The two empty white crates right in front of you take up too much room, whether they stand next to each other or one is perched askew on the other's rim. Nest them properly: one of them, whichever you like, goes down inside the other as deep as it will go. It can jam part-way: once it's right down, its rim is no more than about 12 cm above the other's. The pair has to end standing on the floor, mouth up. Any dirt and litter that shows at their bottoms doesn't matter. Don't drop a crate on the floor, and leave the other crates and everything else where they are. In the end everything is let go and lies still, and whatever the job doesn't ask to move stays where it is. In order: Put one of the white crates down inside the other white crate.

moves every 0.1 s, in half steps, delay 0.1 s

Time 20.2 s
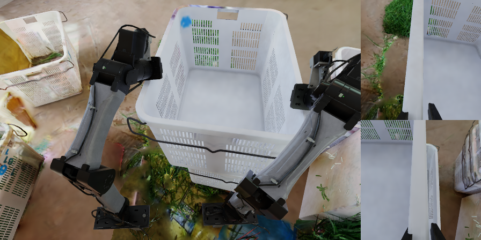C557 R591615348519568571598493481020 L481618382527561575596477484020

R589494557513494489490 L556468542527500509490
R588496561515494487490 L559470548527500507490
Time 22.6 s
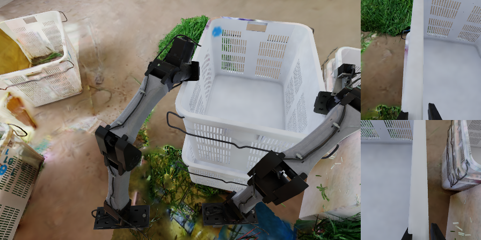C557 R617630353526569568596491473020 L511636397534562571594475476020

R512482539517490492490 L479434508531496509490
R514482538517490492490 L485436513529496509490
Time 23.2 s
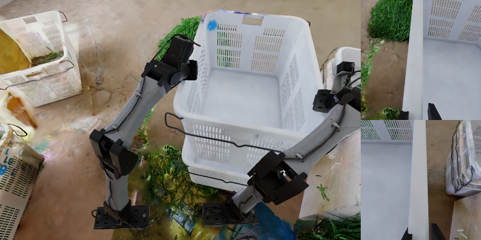C557 R616629356522566572597494476020 L507631395528559576596481479020

R528490517507500489490 L510472521516506500490
R527486515507500489490 L512472521516506498490
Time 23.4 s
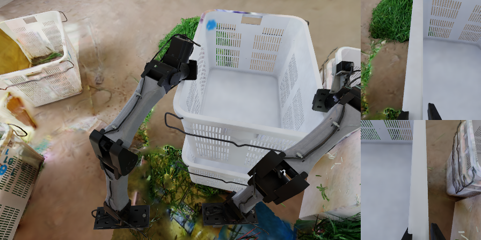C557 R616629357521566572597494477020 L507631395528559576596481479020

R527486513507502487490 L512472519516506498490
R525482511507502487490 L512472519515504495490
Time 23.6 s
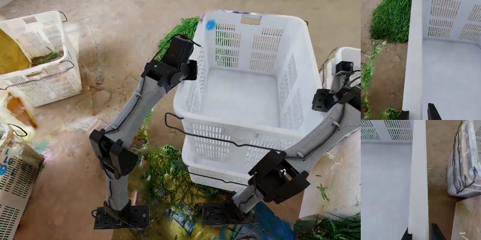C557 R616630357520566572597495477020 L507631395528559576596483479020

R525480509508502485490 L514472520515504495490
R525478509508502485490 L514472520515506493490
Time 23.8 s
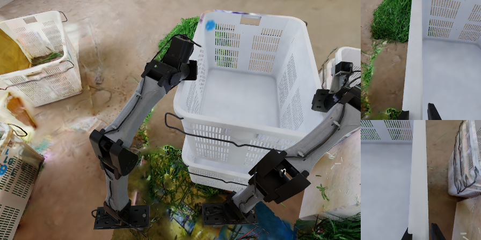C557 R616630357520566572597495478020 L507631395527559576596483479020

R525478509508502485490 L514472522515506493490
R520476502506502484490 L509474515515506493490
R515472495506502482490 L503476508513506493490
R512468503502502480490 L501486514509504489490
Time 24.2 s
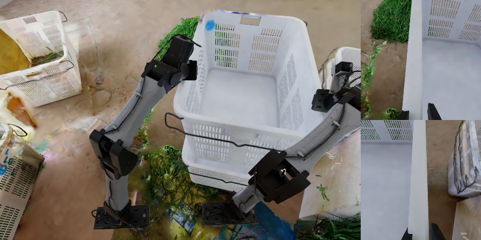C557 R616630357520566572597495478020 L507631395527559576596483479020

R507462509500502478490 L498492520507504487490
R504458517498502476490 L493498527506504484490
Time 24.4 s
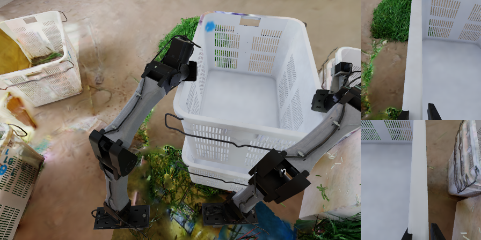C557 R615631357520567571597495478020 L506633395527560575596483479020

R502456520499502474490 L491498531506504484490
R504456521501502474490 L493492531510504485490
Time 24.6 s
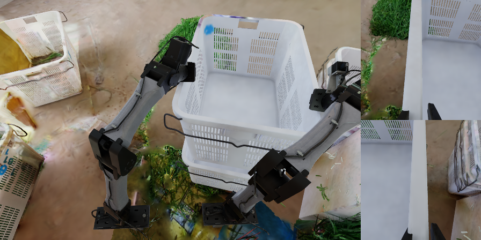C557 R613632359520570569597493478020 L504636396527562573596481480020

R506456519505502474490 L499486532512504485490
R508454525506502477490 L500480542514504485490
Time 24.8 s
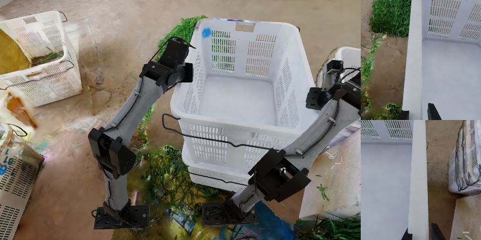C557 R612632360520570568597492479020 L503638397528563572596481480020

R505456535508502477490 L497476552516504486490
R504458543508502477490 L496476562518506486490
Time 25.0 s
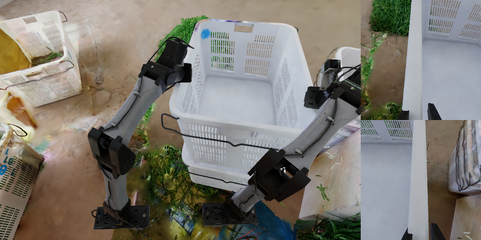C557 R611632361520571568598492479020 L502638397527563572596480481020

R507460547508504477490 L497480572518506486490
R518468540510506477490 L507484569518506486490
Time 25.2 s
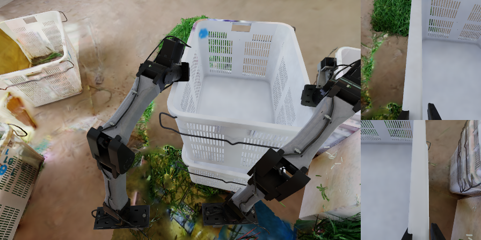C557 R610632363520571568598492479020 L500638399528563572596480481020

R520478540510506479490 L509486567519506488490
R527492531512504481490 L516490556519506490490
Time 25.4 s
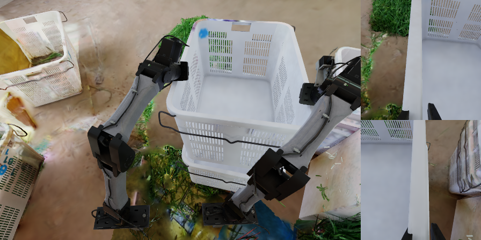C557 R609632364521571567597491479020 L500639400529563572596479481020

R534504526512504483490 L521494548519506492490
R541514516514504483490 L526498539521506494490
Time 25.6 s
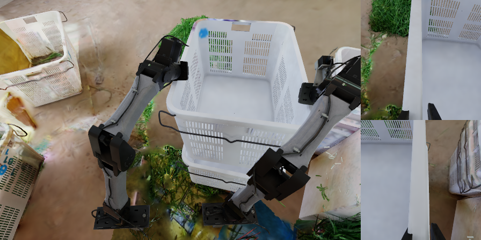C557 R609634365521570568597492478020 L500640401529563572596479480020

R544520506514504483490 L531502527521504494490
R544518500514502485490 L532502517521504496490
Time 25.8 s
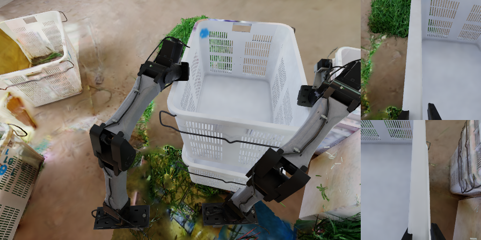C557 R611638364521570568597493478020 L502642402529562573596480479020

R540510498512500483490 L529496511521502494490
R534494497514500481490 L523486508521502494490
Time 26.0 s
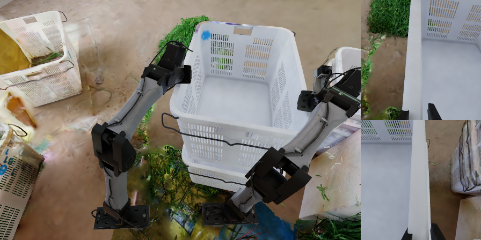C557 R612644364520571568597495477020 L503646402528563572596482478020

R530474497516500482490 L519466508523502492490
R528460497518500480490 L519452508525502491490
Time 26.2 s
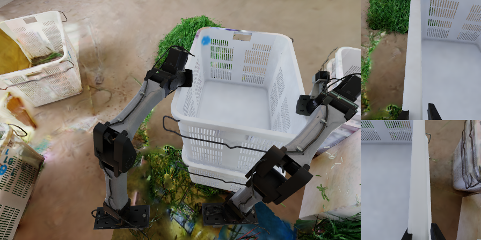C557 R613648363518573566597497477020 L504650401528565571596483478020

R528450499518500478490 L517444508527502491490
R526450499521498476490 L517442508527500491490
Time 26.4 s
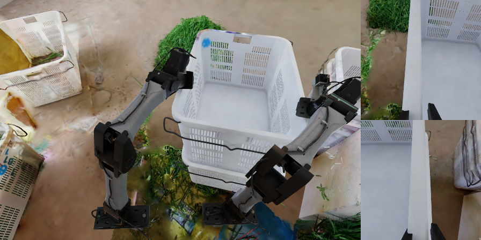C557 R614649362518572567597497477020 L505651400527565571596483478020

R526450497519500476490 L517444508527502491490
R527452495519500476490 L517446508525502491490
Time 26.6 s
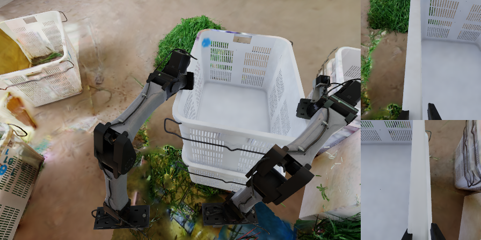C557 R614651362517572567597498477020 L505651399526565572596484478020

R525450492517500476490 L516446506525502489490
R523444494517500476490 L513444507525502489490
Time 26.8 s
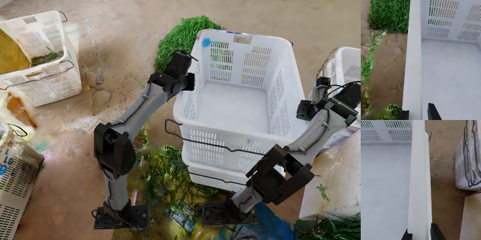C557 R615652362517572568597499477020 L506651399526564572596485478020

R519440494517500476490 L511442509523502488490
R517438496515502475490 L511440513523502488490
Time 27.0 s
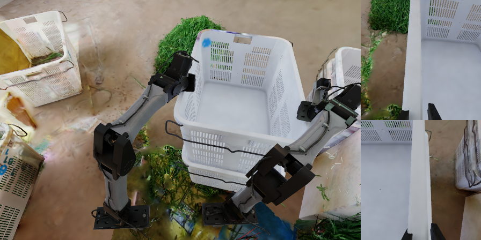C557 R615652361516571568597499478020 L506651398526564572597485479020

R517438496515502475490 L511440513523504488490
R517436496515502475490 L511440513523504488490
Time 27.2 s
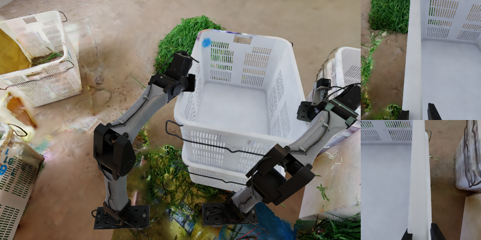C557 R615652361516571568597499478020 L506652398526564572597485478020

R517438496515502475490 L511440513523504488490
R517438496515502475490 L511440513523504488490
R517438496515502475490 L511442513523504488490
R518450484519502474490 L512456501526504487490
R521462470523502472490 L513470487530504485490
R521476472521502472490 L515484489530504485490
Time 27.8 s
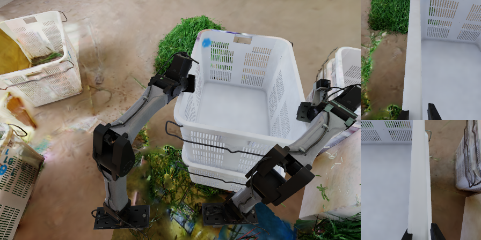C557 R615654360517570569597499477020 L506653397526563573596485478020

R524478482519502472490 L516490500526504485490
R524488496515502471490 L519502512524502486490
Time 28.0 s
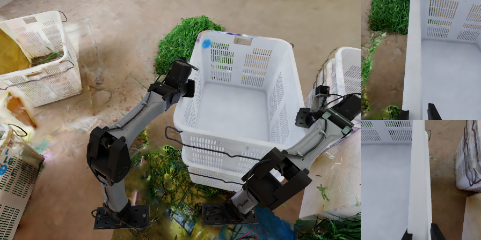C557 R615658357517569571597499477020 L505657395527561575596485478020

R526500499513502473490 L518516516522502486490
R528504499513502471490 L521522514522504486490
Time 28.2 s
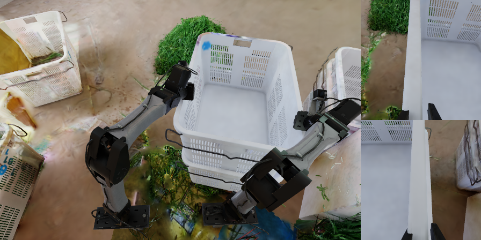C557 R615662357517569571597499477020 L506661395527561575596485478020

R526506499513502471490 L519524514520502486490
R526510497513502471490 L519526514520502486490
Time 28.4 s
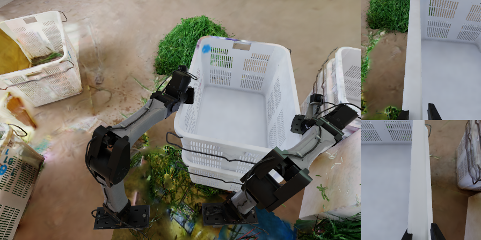C557 R615669357517568571597499477020 L506667394527560575596485477020

R526510499513502473490 L519526514519502488490
R526492501511502473490 L519514514517502488490
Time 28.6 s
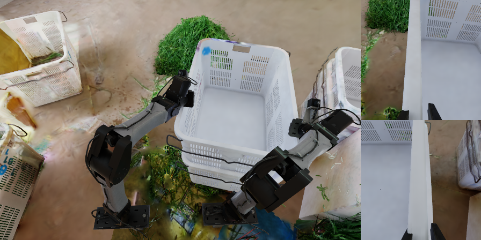C557 R615672356518567572597500477020 L506670394528559576596485477020

R526490503509502473490 L517514514517502488490
R526490503509502473490 L519516514515502487490
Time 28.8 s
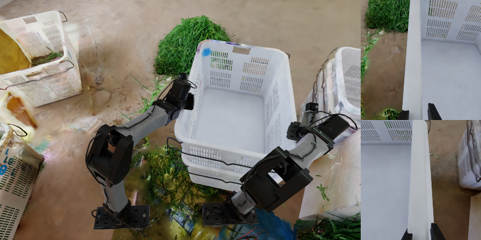C557 R615675356518567572597500477020 L506672394528558576596485476020

R526496503509502473490 L519520514515502487490
R526490503507502473490 L519514514515502487490
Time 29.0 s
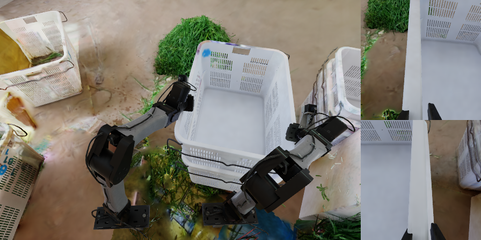C557 R615677355518565573597499477020 L506675393528557577596484476020

R526490503507502475490 L519514514513500489490
R526488505507502475490 L518514516513500489490
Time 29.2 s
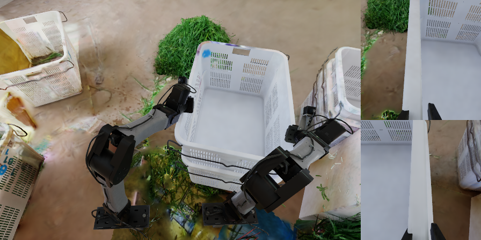C557 R615679355519565574597499477020 L506676393529557577596484476020

R526488505505502474490 L518514516513500489490
R526492505504502476490 L518518516511500489490
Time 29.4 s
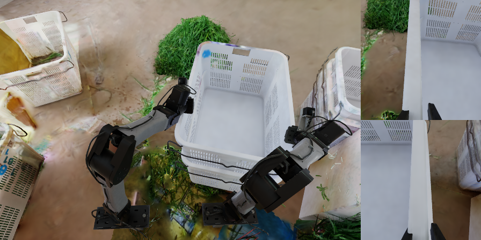C557 R615679355519564574597498477020 L506677393529556577596484476020

R526492505504502476490 L518520516511500489490
R526496505504502476490 L518522516511500489490
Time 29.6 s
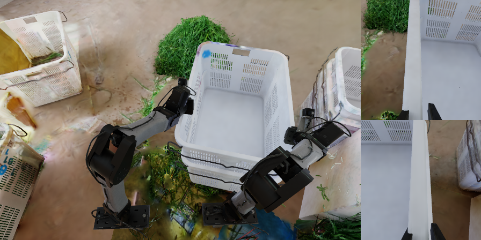C557 R615680355519564575597498477020 L506678393529556578596484476020

R526492505502502478490 L518520518511500489490
R525488507502502478490 L518516518509500489490
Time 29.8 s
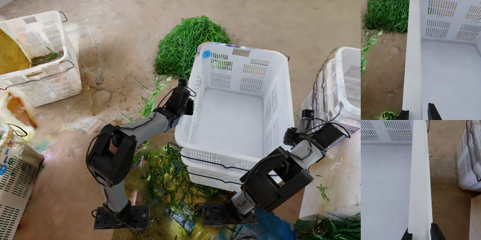C557 R615681354519564575597498477020 L506678392529556578596485475020

R525484509502502478490 L518514520509500489490
R525484509502502478490 L518514520509500489490
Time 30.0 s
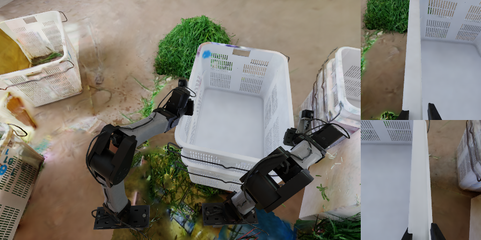C557 R615681354519564575597498477020 L506678392529556578596485475020

R525484509502502478490 L518514520509500489490
R525484509502502478490 L518514520509500489490
R525484509502502478490 L518514520509500489490
R525484509502502478490 L518514520509500489490
R525484509502502478490 L518514520509500489490
R531490513496502478490 L522530522503500488490
R534496518492502477490 L527548527499500488490
R537512516492502475490 L528564525499500488490
R537524510494502475490 L526574523501500488490
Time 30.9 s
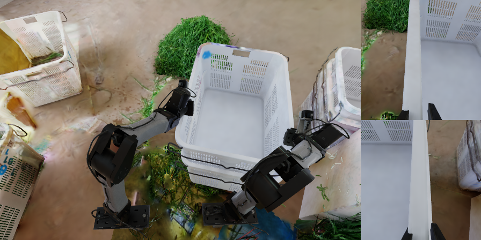C557 R616684355519565574597498477020 L507681393529557577596484476020

R534528505496502476490 L522574518503500488490
R530528503498502476490 L520572516505500486490
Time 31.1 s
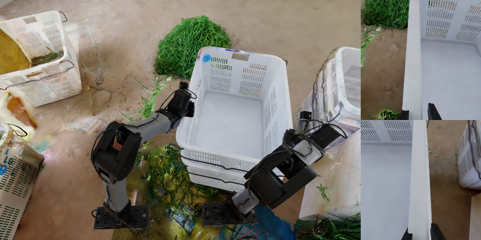C557 R616688355519566573597498477020 L507686393529558576596484476020

R529526507500502476490 L520570516507500487490
R529528507500500476490 L521572514507500487490
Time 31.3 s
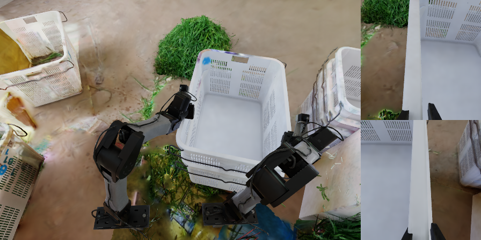C557 R616691355519566573597497477020 L507689393529558576596484476020

R530530505498500476490 L521572512505498486490
R528526505498500476490 L521568512505498488490
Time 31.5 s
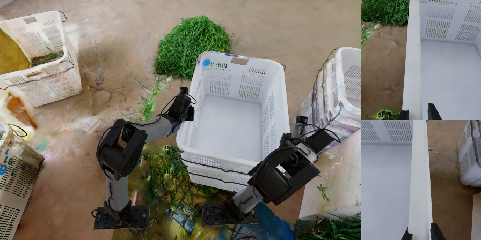C557 R616695355520565573597497476020 L508693393529557576596484475020

R528518505498500476490 L519562512505498488490
R528520505496500478490 L519566512503498488490
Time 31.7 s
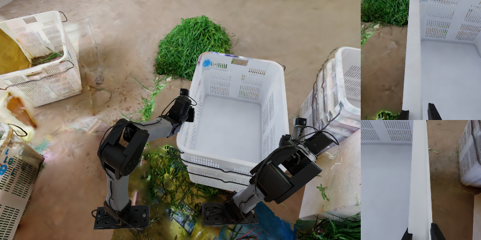C557 R617697355520565574597497476020 L508694393529557577596484475020

R526520505494500477490 L517566508501498488490
R526512505494500477490 L515560508501498488490
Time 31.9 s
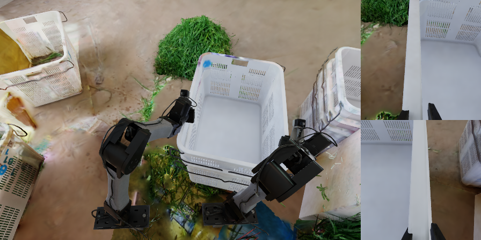C557 R617698355520565574597497476020 L508696394529557577596484475020

R526512503494500477490 L515558508501498488490
R526510501494500477490 L516558506501498488490
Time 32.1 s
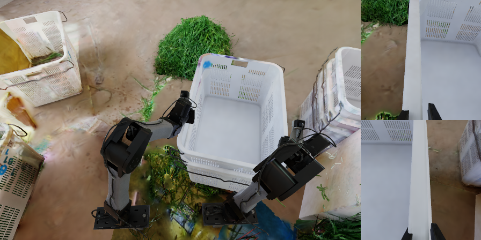C557 R617700355520565574597497476020 L508697394529557577596484475020

R526512503494500477490 L516560506501498488490
R526516501494500477490 L516562506501498488490
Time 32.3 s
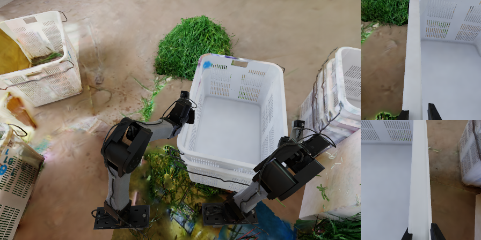C557 R617701355520565574597497476020 L508698394529557577596484475020

R524516500494500477490 L516562504501498488490
R524510500494500477490 L516554504501498488490
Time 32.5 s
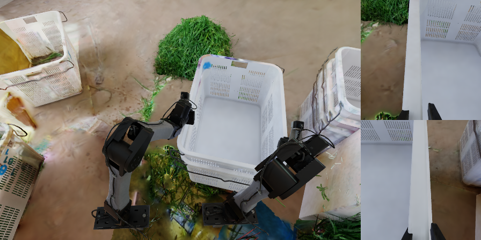C557 R617702355520565574597497476020 L508700394529557577596485475020

R524504500494500477490 L516550504501498488490
R524498500494500477490 L516544504501498488490
